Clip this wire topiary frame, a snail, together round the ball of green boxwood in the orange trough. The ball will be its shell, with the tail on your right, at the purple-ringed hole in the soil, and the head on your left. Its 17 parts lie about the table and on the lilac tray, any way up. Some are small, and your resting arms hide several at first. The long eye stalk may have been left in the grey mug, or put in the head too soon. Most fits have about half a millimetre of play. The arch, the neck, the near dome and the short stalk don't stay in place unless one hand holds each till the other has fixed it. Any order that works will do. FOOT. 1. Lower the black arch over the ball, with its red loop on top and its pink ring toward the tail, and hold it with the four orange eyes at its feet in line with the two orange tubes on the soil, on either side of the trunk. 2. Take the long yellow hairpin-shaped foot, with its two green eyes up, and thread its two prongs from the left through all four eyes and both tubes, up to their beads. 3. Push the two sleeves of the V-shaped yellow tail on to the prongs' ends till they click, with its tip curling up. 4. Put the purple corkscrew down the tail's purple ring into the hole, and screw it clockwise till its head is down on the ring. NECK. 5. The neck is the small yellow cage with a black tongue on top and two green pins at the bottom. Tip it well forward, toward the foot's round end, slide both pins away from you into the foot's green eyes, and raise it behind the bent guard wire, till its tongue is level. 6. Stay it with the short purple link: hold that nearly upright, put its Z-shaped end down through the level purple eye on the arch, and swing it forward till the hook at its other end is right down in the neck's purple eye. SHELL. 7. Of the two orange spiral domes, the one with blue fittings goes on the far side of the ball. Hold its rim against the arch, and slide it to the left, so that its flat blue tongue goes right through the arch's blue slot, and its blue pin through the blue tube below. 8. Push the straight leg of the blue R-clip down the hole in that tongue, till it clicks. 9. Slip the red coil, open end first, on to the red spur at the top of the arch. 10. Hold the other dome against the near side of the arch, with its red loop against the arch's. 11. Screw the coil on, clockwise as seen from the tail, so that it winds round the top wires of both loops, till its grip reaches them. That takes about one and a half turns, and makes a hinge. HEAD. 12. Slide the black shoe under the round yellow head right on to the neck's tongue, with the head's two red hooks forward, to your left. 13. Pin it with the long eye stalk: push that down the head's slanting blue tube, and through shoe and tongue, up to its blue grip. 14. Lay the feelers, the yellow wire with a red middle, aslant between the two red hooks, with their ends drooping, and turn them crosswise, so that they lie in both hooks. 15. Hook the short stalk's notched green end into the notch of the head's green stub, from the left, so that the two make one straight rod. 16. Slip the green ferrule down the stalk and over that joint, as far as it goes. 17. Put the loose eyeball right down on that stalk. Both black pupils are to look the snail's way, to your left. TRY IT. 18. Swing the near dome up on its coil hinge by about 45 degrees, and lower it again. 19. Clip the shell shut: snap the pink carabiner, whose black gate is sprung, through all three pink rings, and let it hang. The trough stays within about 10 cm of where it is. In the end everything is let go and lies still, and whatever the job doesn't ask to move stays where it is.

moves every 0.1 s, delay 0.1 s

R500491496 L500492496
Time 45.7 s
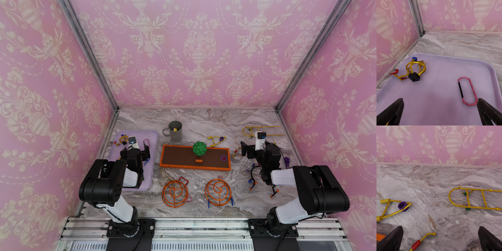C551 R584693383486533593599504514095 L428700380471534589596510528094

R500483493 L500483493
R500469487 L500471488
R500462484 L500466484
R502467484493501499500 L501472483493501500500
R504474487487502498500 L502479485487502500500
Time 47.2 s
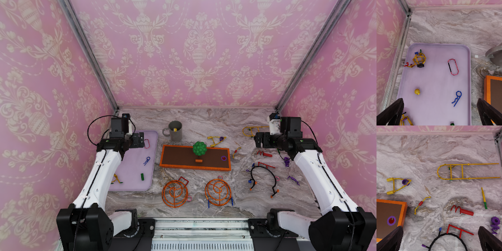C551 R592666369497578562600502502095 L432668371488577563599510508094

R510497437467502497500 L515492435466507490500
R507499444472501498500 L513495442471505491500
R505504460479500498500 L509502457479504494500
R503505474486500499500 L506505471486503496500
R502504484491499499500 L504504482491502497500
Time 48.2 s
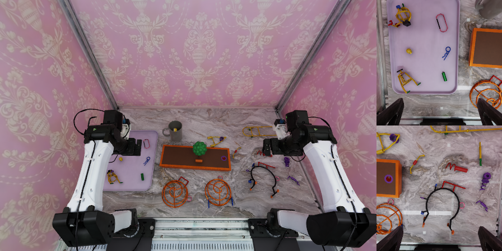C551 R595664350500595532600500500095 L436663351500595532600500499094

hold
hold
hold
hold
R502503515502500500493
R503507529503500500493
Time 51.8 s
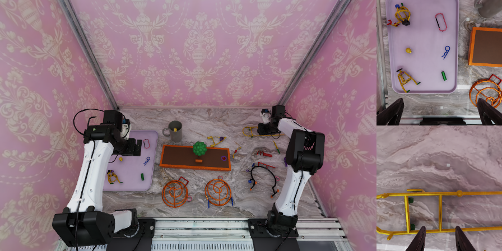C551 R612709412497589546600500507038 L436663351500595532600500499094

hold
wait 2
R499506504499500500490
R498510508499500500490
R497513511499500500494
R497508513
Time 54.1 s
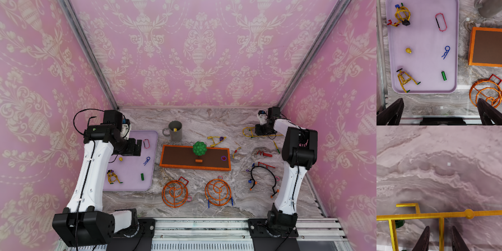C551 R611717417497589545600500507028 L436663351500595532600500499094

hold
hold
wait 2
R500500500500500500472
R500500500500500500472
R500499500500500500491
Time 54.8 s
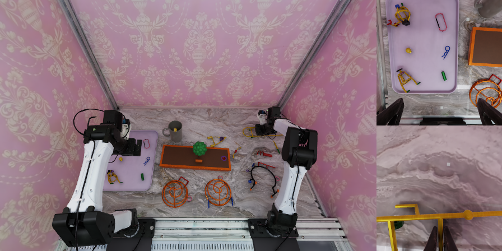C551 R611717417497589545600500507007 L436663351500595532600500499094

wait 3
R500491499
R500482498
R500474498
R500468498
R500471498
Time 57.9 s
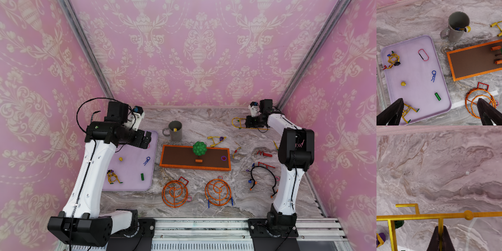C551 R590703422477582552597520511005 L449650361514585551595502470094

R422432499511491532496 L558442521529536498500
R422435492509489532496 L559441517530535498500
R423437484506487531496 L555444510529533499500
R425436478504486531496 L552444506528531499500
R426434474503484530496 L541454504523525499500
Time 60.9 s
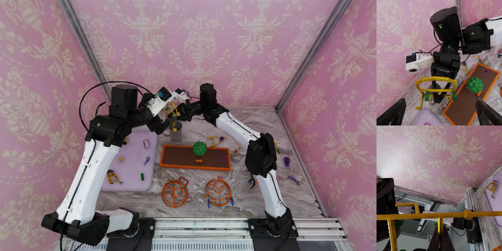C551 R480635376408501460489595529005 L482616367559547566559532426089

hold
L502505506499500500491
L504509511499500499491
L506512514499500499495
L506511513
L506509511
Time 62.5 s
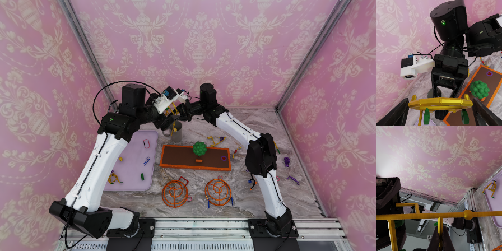C551 R480635376408501460489595529005 L485621374560547565558531425080

L500503501
hold
hold
hold
hold
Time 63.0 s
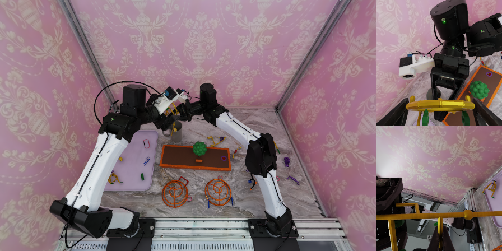C551 R480635376408501460489595529005 L485622374560547565558530425080

L500499500499500500460
L500499500499500500460
L500499500500500500460
L499499500500500500460
L500499500500500500460
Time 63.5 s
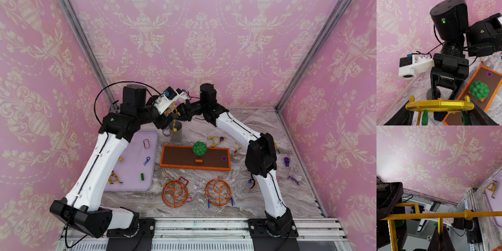C551 R480635376408501461489595529005 L486622374560547565558530425066

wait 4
R499500500500500500514
R499500500500500500509
R500500500500500500506
L499498499
L499497499
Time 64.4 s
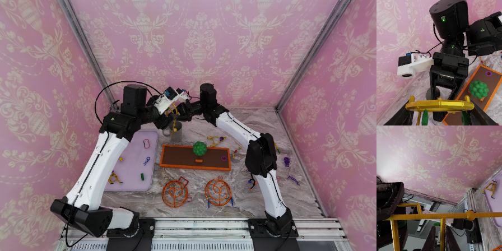C551 R480635376408501461489595530014 L486622375560548564558529424066

L499497499
L500497499
R507500504 L500497499
R514500508 L499497499
R518500510 L499497499
R518500510 L500497499
R516500507 L500497499
R512500503 L500497499
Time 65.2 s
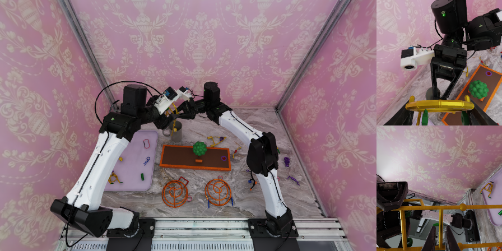C551 R484635379408501462489595530013 L486622375560548564558529424066

R511500501 L499497499
R511501501 L500497499
R512500502 L500498499
R512500502
R510500501
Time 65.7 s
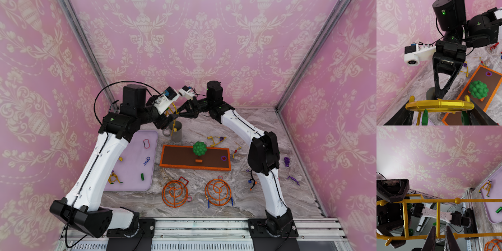C551 R487635381408501461488595530013 L486622374560547565558530424066

R507499499
R505499498
R504499498
R504499498
R503498498
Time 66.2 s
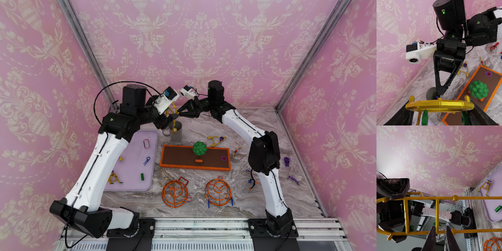C551 R489635381408501461488595530013 L485622374560547565558530424066

R503498498
R503497498
R502497499
R502495498
R501494498
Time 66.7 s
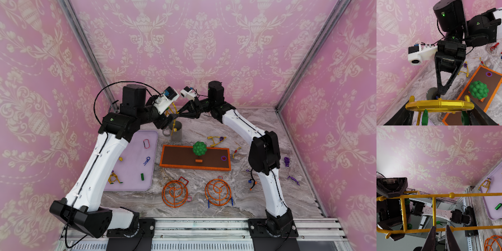C551 R489637381408501461489595528013 L486622374560547565558530425066

R501494498
R501494498
R501495498
R500496499
hold
hold
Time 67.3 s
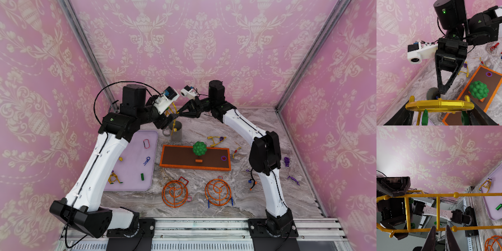C551 R490635381408501461489595529013 L486621374560547565558530425066

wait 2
R508505511497506499500
R516510523495512497500
R531520539492521494500
R541525552490527491500
R550533554489531488504
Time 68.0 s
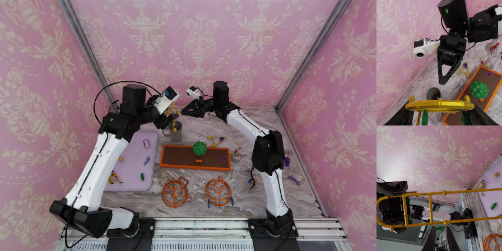C551 R496639387404503471495597525013 L486621374560547565558530425066

R554540552488532486500
R558548543487531484500
R560551537486530483500
R564553529486528481500
R567554523486527481500
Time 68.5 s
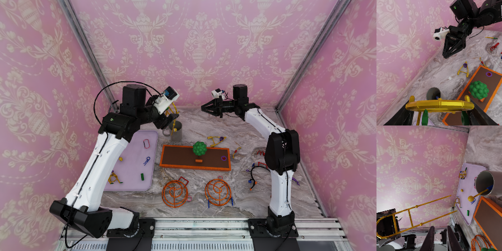C551 R521653406402518509519598506016 L486621374560547565558530425066

R569555513485525480505
R570556505484523479505
R571556496483521479505
R571555488483519479500
R570555478481517479500
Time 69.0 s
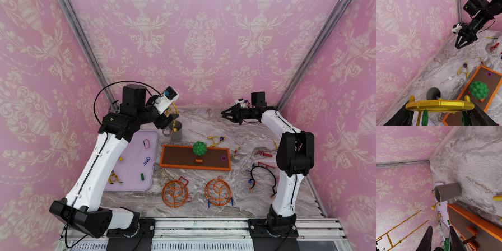C551 R550671410416544533539590479022 L486621374560547565558530425066

R569554471480516479500
R567551462479514479500
R565550454478512480500
R562546446476510481505
R559544439474508482505
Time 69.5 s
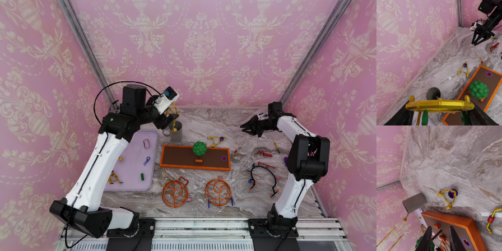C551 R577688399437569535550571450024 L486622374560547565558530425066

R553540431473506483505
R549537424471505485500
R543532417470503487500
R539527413469502488500
R532521407468499491500
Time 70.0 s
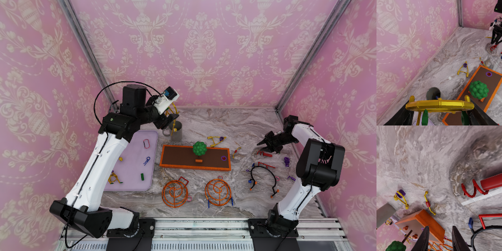C551 R597699378453586521554546430029 L486622374560547565558530425066

R527516404466498493500
R519509405467496496500
R513504406467495498500
R506500421471495500500
R501497435476495502500
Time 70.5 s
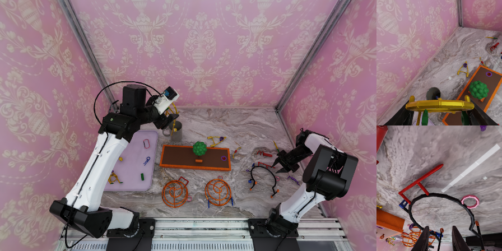C551 R610705345462592490556514418029 L486622374560547565558530425066

R497497456482496502500
R495497469486497503500
R494497478489497503500
R494498482491498503500
R494498483491499503500
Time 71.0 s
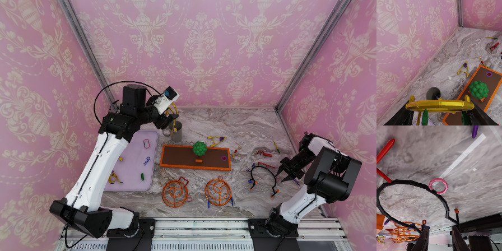C551 R611704335463591479558505419029 L486622374560547565558530425066

R494498484491499503500
R494499486492500503500
R495500489494500502500
R497501493496500502500
R499501497
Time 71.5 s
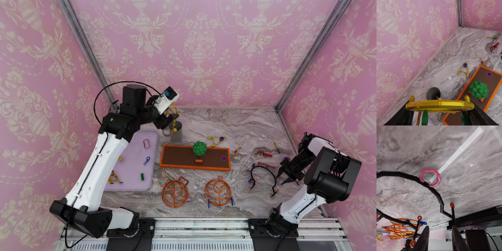C551 R610703332462588473559501419029 L486622374560547565558530425066

hold
hold
R500502501
R501501502
hold
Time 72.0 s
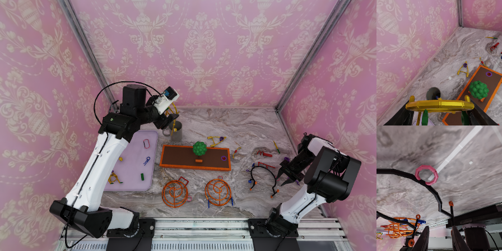C551 R610703331461588471559500419029 L486622374560547565558530425066

hold
hold
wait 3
R498508500501500499491
R496515499501500499491
R494520498501500499495
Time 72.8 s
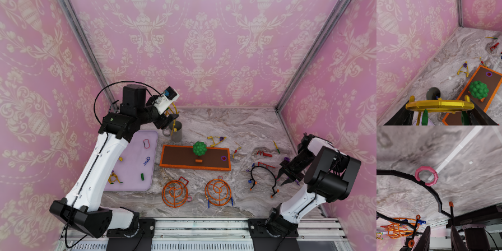C551 R610704331461588471559500419024 L486622374560547565558530425066

R494520498
R495518499
R495515500
R494513500
R494512500
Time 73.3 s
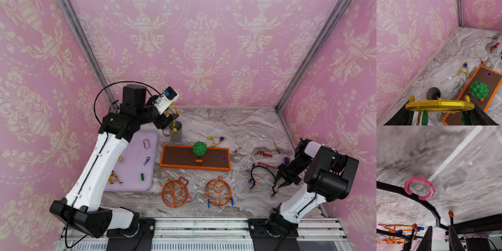C551 R609710329462588471559500419021 L486622374560547565558530425066

R494512499
R494512498
R494509499
R495507500
R496504501
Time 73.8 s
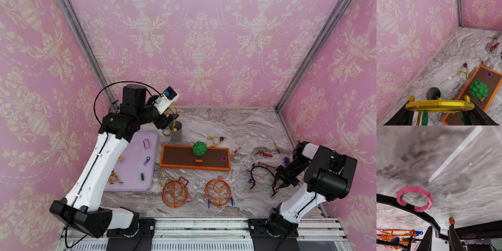C551 R608713328462588472559500420021 L486622374560547565558530425066

R495504500
R495503500
R495503499
R496502499
R497501500
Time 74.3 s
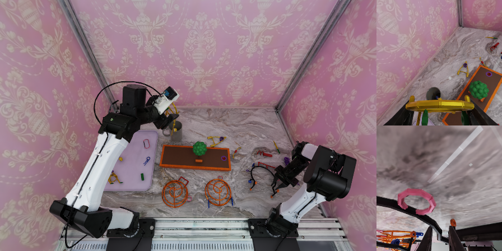C551 R607714329463588472559500420021 L486622374560547565558530425066

hold
hold
hold
hold
hold
R500500499501500500479
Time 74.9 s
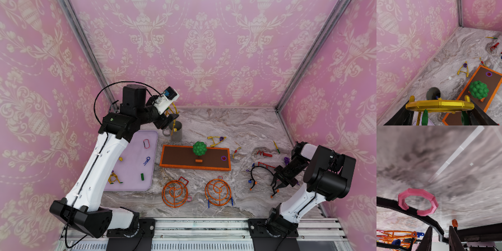C551 R607714329462588472559500419021 L486622374560547565558530425066

R500500499500500500479
R501500500501500500494
R501500500501500500494
R501500500501500500494
R501490499
R501481499500500500494
R500473499
R501467499
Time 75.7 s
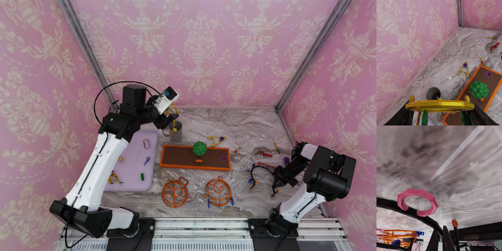C551 R606714328462588472559500419006 L486622374560547565558530425066

R501474499
R499482497
R499489497
R500491498
R501492499
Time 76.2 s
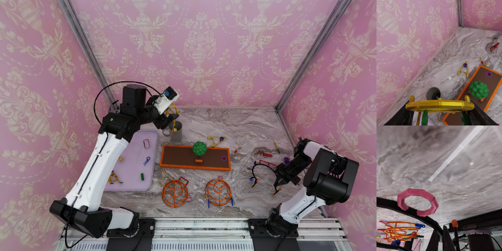C551 R606707328462588472559500419006 L486622374560547565558530425066

R501492500
R501493500
R501495501
R501497500
hold
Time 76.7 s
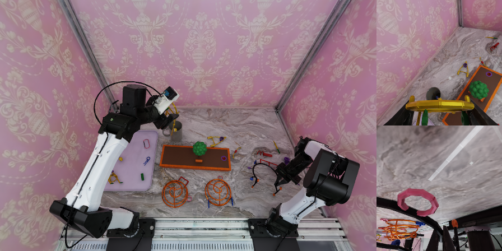C551 R606706328462588472559500419006 L486622374560547565558530425066

hold
hold
hold
R495499515508500493494 L488497493498498500490
R488497529517499485494 L476495485497496500490
R475489546529501480494 L460513484488487500490
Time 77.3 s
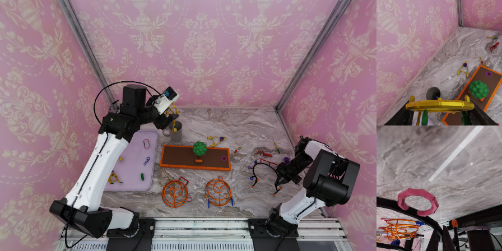C551 R606705330464590475559501419006 L485622374559548565559529425066

R464484556537503480494 L449530486480480500490
R456476558542507487494 L444550486472473500490
R451470559545509495494 L441566488467468500490
R446461552544510504494 L440570481465465500490
R442454547544509511494 L439565474466464501490
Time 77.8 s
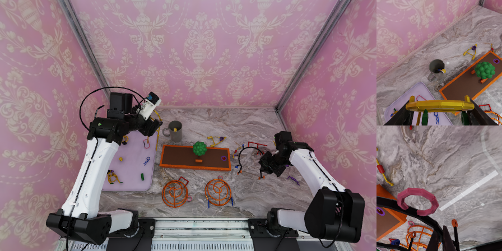C551 R587694345482597518566526429006 L465635371539565565579513439066

R441446538541508519494 L440557465468463501490
R440441529539506524494 L441554459469462502490
R441435518536504529494 L447550456469462501490
R439430509534502533494 L453546455470462499490
R440437511532500530494 L467541470472462493490
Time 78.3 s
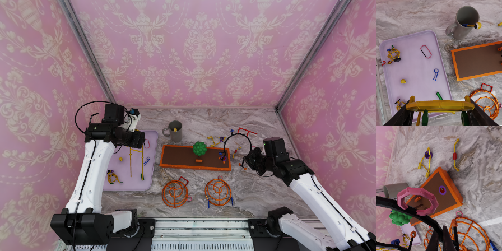C551 R566678349466576555557563447006 L445655362514586549597499474066

R440445517532500526494 L479538485473462486490
R445473534531504510494 L491536501475462481490
R451497547530509496494 L497533510476461477490
R457512548531514487494 L503526515479460476490
R462515541533516483494 L505522517481459476490
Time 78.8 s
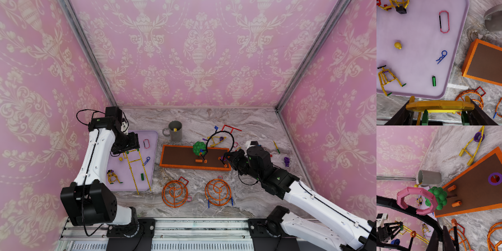C551 R541672352453553571552582474006 L435672360510597522595484527066

R469511525536516483494 L506524515479459476490
R474502516539516485494 L505526514478458476490
R482503502538517486495 L504527514476458477490
R490507491536518486495 L504527513476458478490
R500500503530517492495 L505527512474459479490
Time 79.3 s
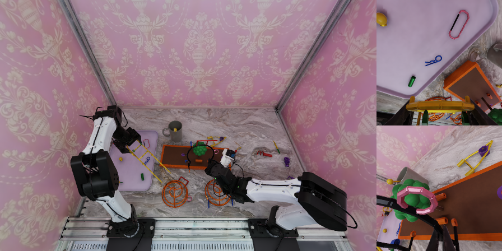C551 R527692354475542587579561493006 L435684369527596509565475572066

R508494519525516498495 L505527510473459479490
R512487535518513504495 L507533510473460480490
R510489540513509505495 L510538507473461481490
R506491537509505505495 L520536502479472485490
R499494532507501506495 L529532497486482490490
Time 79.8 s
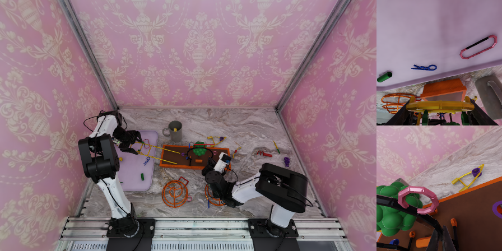C551 R529696361492525596585552493006 L435699376544590500521490597066

R493499521505498506495 L532524492491490493490
R490503514505497506495 L533518492493494494490
R491502507504498505495 L522508495495495495490
R493501503503498504495 L511501496496496496490
R496500501503498503495 L505498494495496497490
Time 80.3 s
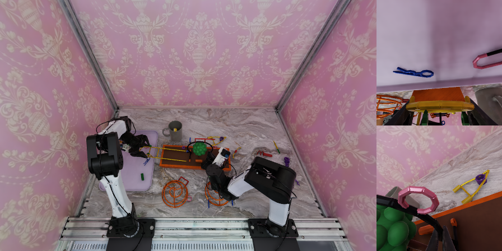C551 R529697369493522597583555494006 L444708376548588499512495599066

R496500501502498503495 L503498491494497497490
R497500500502498503494 L502498490494497497490
R497500500502499503495 L503498489494498497490
R498500500502499503495 L504498489494499497490
R498499500502499502495 L503498490495499497490
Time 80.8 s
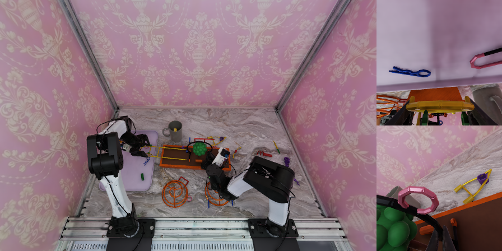C551 R528697369491521597583556495006 L445708377549587500510495599066

L503499492496499498490
L502499495497499499490
L500500497
hold
hold
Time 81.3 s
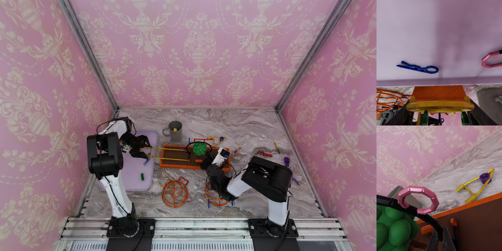C551 R527698369490520597583556497006 L446708374550586496508499600066

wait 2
R499498499500501502494 L497500500500499500490
R498497498 L495500498500497500490
R499497498 L495500499
R500497499 L497500499
R500497499 L499497503
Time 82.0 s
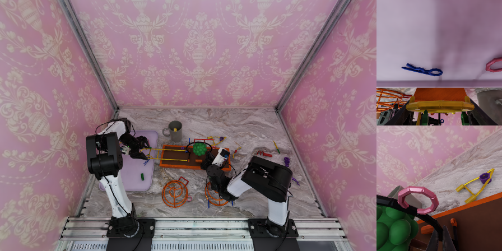C551 R527698369490520597583556497006 L445708373551586496506501600066

R501497500 L500497503
R501497500 L500497503
R500497500 L500497503
R500496500 L500497503
R500496500 L500497503
